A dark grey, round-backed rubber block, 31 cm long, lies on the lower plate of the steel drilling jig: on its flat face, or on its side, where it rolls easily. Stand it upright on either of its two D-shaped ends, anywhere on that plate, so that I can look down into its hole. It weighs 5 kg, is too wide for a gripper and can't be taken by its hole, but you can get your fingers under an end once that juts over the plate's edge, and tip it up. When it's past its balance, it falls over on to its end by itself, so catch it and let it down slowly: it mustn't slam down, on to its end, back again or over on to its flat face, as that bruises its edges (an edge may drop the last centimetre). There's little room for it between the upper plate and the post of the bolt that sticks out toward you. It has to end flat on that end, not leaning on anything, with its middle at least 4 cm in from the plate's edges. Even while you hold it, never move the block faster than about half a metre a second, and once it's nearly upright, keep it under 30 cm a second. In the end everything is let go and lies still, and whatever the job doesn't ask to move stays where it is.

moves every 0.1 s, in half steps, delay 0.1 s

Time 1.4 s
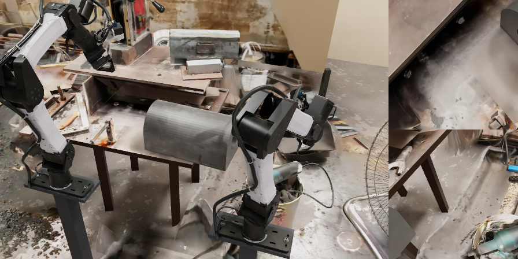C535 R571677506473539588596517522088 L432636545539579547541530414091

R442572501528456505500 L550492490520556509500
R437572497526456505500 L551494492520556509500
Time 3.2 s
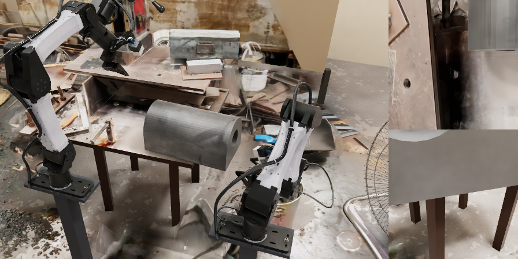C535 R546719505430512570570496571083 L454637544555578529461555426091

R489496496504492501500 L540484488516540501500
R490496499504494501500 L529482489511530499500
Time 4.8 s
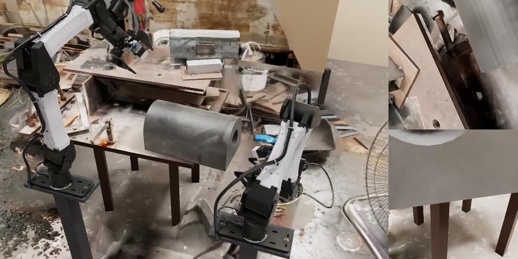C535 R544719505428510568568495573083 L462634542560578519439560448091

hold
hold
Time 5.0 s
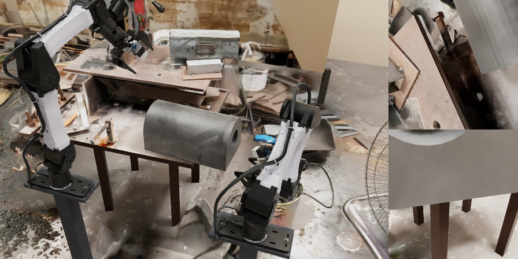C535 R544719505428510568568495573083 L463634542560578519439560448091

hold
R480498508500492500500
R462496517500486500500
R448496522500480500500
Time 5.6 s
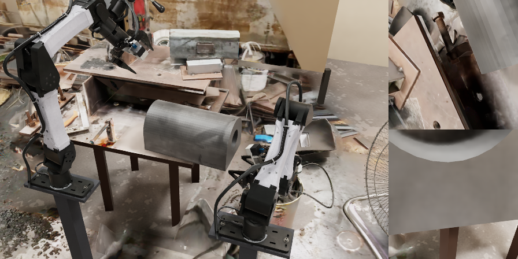C535 R536718507420510560560494580083 L463634542560578519439560448091

R459502522496488501500
R471504517496494499500
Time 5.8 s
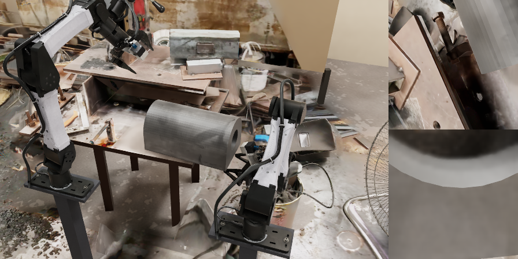C535 R532718509417509556555494583083 L463634542560578519439560448091

R478506516
R492502512501502498500
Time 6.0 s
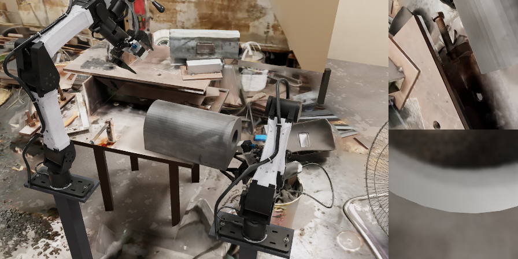C535 R529718510416510554553493584083 L463634542560578519439560448091

R499498510501504496500
R506488506
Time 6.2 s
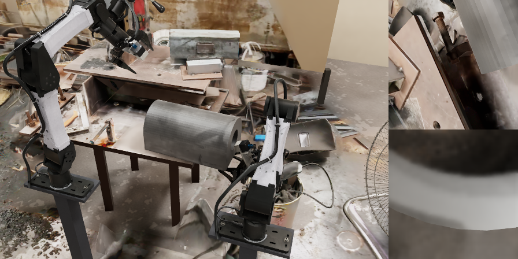C535 R529718510416510554553493584083 L463634542560578519439560448091

R509478505498504499500
R508468507506502496500
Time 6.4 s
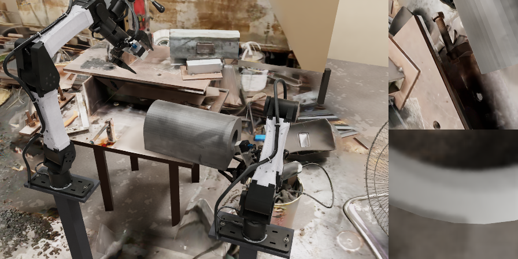C535 R529719510416510553553496584083 L463634542560578519439560448091

R509460510513502492500
R508462507513502492500
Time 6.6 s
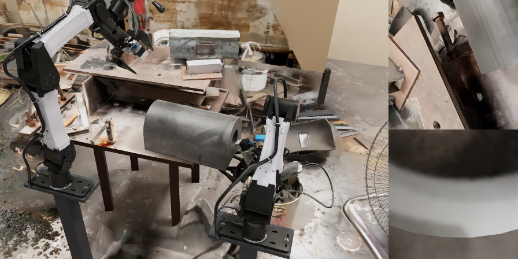C535 R529717510416511554553495584083 L463634542560578519439560448091

R507460505515502493500
R507458505515500493500
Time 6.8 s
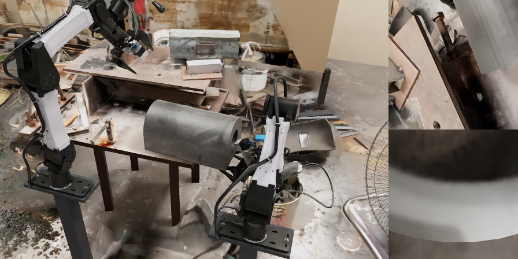C535 R529717510417512555555494584083 L463634542560578519439560448091

R506456506515498493500
R504456506515496494500
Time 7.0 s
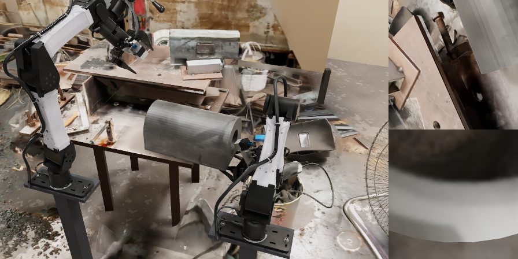C535 R530717510418513555555493583083 L463634542560578519439560448091

R504456506516496497500
R502456505516496497500
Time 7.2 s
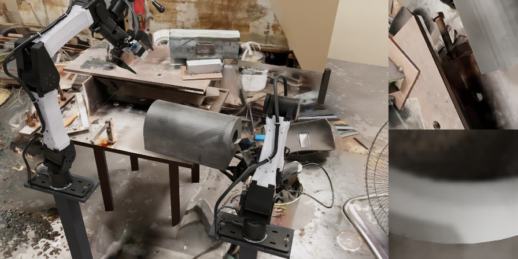C535 R530717510418513556555493583083 L463634542560578519439560448091

R502456505515496499500
R501456503515494499500
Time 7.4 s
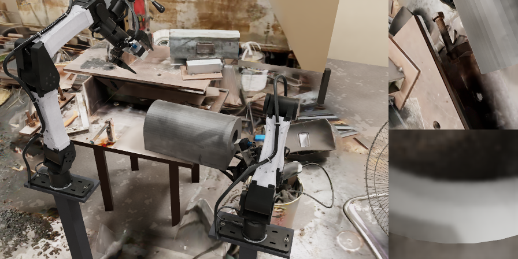C535 R530717510419514556556492583083 L463634542560578519439560448091

R501458503513494498500
R499460502513492500500
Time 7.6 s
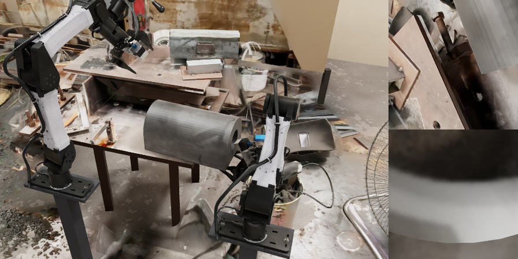C535 R530717510420515558557491582083 L463634542560578519439560448091

R497460501512492502500
R496462501511490504500
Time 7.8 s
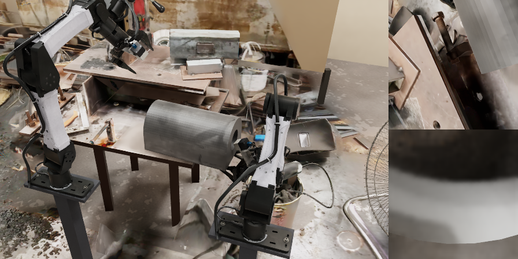C535 R530717510420515558557491581083 L462634542560578519439560448091

R496462501511490504500
R496464501509490505500
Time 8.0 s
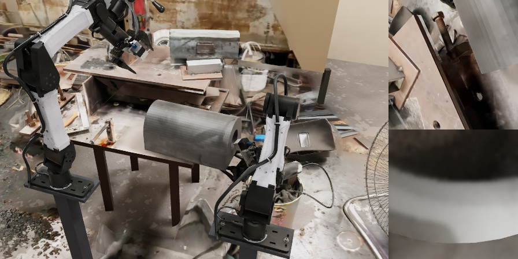C535 R530717510420515558558491581083 L462634542560578519439560448091

R496468501509490505500
R496472501509490503500
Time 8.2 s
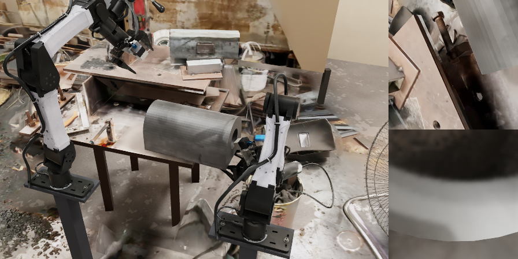C535 R530716511420514558557491581083 L462634542560578519439560448091

R496476499509490503500
R496480499508490501500
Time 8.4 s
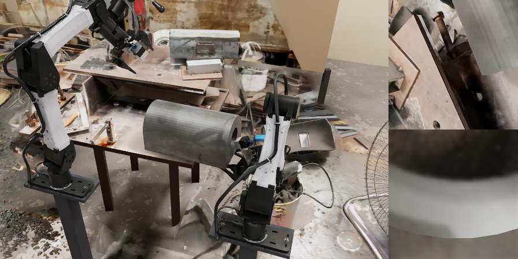C535 R530715511420514558557491582083 L462634542560578519439560448091

R496482501508492501500
R496482501510492501500
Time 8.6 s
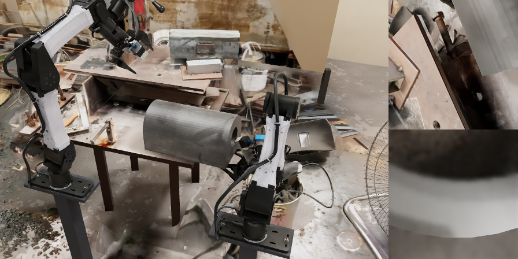C535 R530715511420514558557491582083 L462634542560578519439560448091

R496484501510492501500
R496488499508492501500
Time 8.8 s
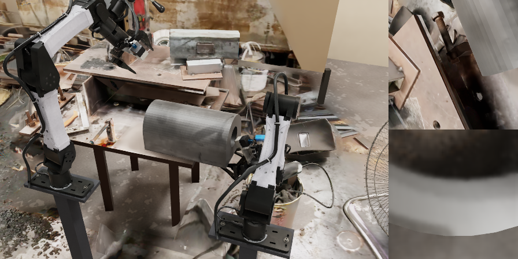C535 R530714511419513558557492582083 L462634542560578519439560448091

R496492499509492499500
R496492499509492499500
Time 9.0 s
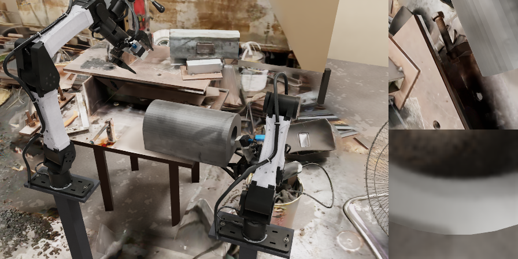C535 R530714511419513557557492582083 L462634542560578519439560448091

R497492501509492499500
R497492501509494499500
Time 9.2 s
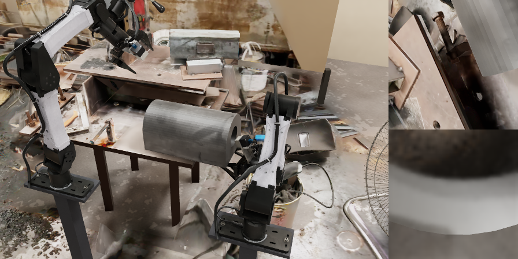C535 R530714511419513557557492582083 L462634542560578519439560448091

R497490501509494499500
R496492501509494499500
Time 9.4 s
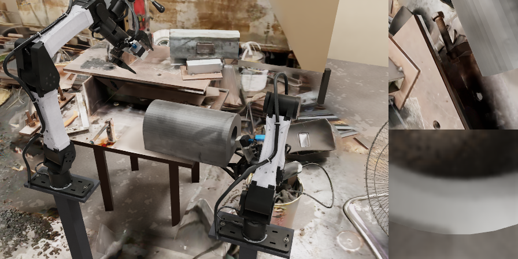C535 R530714511419513557556492582083 L462634542560578519439560448091

R497492501509494499500
R497492501507494498500
R497494501507496498500
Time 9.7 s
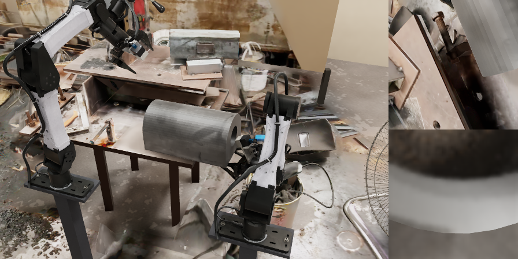C535 R530713510418512556556493583083 L462634542560578519439560448091

R497494501508496496500
R497494501508496496500
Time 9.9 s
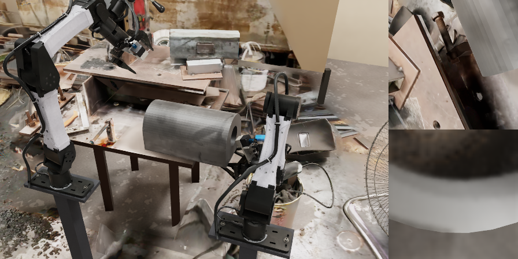C535 R530713510418512556556493583083 L462634542560578519439560448091

R497494501508496496500
R497492501508496496500
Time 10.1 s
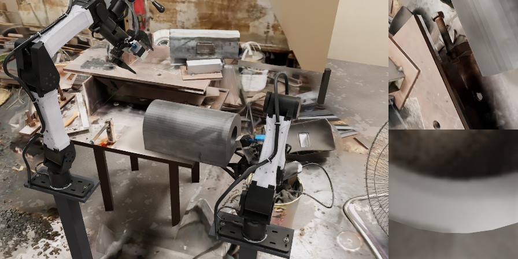C535 R530714510418512556556493583083 L462634542560578519439560448091

R496492501508496496500
R497490501509496499500
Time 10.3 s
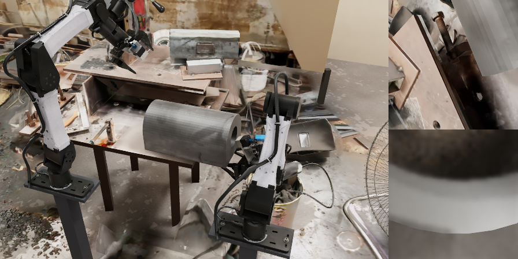C535 R530714510418513556556493583083 L462634542560578519439560448091

R497490501509498499500
R496492501507498498500
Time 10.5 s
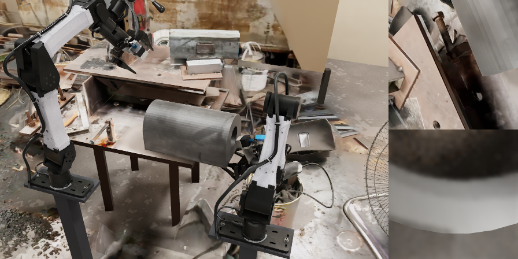C535 R530713511418511556555493583083 L462634542560578519439560448091

R496498499506498496500
R498500499506498496500
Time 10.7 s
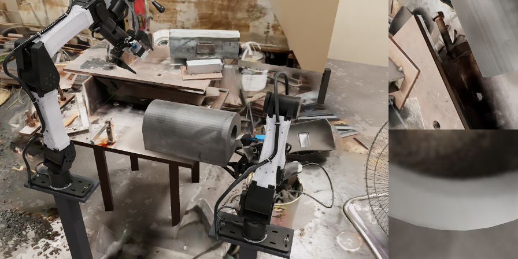C535 R530713511418511556555493583083 L462634542560578519439560448091

R498500499506498496500
R496498499508498496500
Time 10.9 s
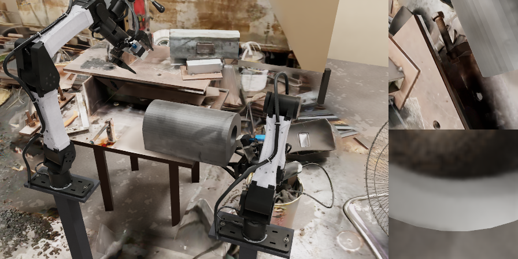C535 R530713511418511556555493583083 L462634542560578519439560448091

R498498499508498496500
R498492499506498496500
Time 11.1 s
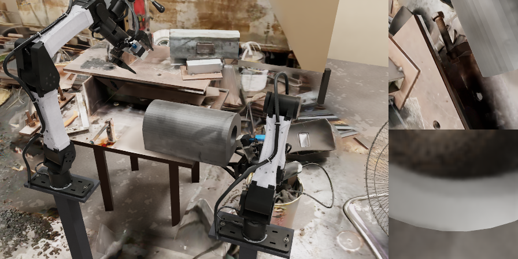C535 R530713511418511556555492583083 L462634542560578519439560448091

R496488499505498498500
R496474499505498498500
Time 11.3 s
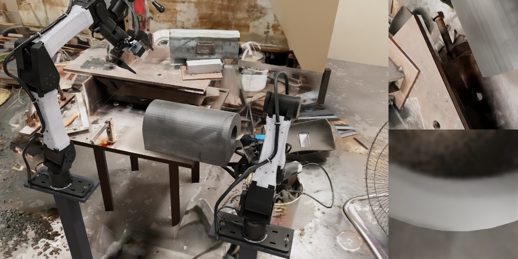C535 R531713511418512556555492583083 L462634542560578519439560448091

R495464496
R492454493503500499500
